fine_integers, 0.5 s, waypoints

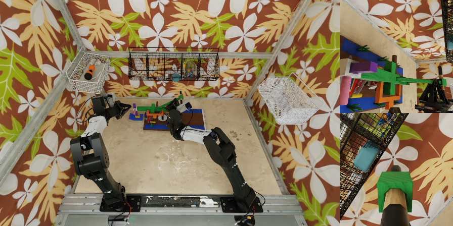R 532 24 211, 99 -14 8, -2 -56 -83, 12. L 480 307 209, 68 -64 -34, 3 -44 90, 0. Camera -109 64 874, 63 0 -78, 0 -100 1
53186,2413,21112,-15303,9578,-17865,1167,47972,30705,20875,19304,5057,7395,0

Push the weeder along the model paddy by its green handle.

52983,-1340,21143,-15347,9778,-17910,0,47990,30697,20876,19308,5042,7405,0
